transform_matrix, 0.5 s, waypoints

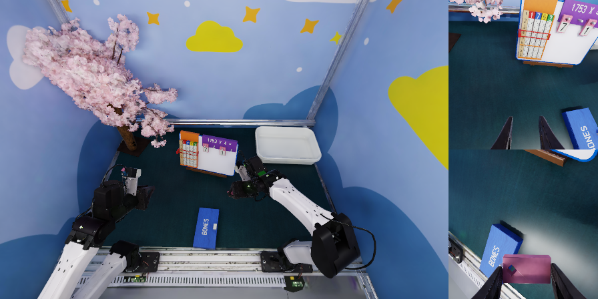R 241 -105 134, 17 53 -83, 28 -83 -48, 50. L 216 235 222, 78 -30 -55, -25 -95 16, 28. Camera -135 -51 894, 63 -1 -78, 0 -100 1
right matrix: 0.945 0.279 0.170 0.241 0.150 -0.834 0.531 -0.105 0.290 -0.476 -0.830 0.134; gripper: 0.050
left matrix: 0.571 -0.254 0.781 0.216 -0.012 -0.954 -0.301 0.235 0.821 0.162 -0.547 0.222; gripper: 0.028

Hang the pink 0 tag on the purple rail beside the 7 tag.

right matrix: 0.975 -0.035 -0.220 0.208 0.174 -0.501 0.848 -0.010 -0.140 -0.865 -0.483 0.219; gripper: 0.009
left matrix: 0.365 -0.665 0.652 0.176 0.096 -0.670 -0.737 0.109 0.926 0.331 -0.180 0.233; gripper: 0.058
